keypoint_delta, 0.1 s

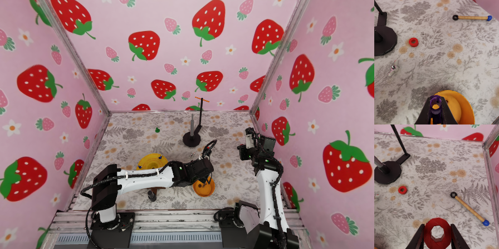R 285 690 419, -9 66 75, 99 0 12, 34. L 80 741 332, 42 72 55, 81 -3 -58, 13. Camera 898, -1 77 64, 100 1 0

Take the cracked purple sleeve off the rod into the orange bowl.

R500500500505500501494500499 L502518477482504511487503502
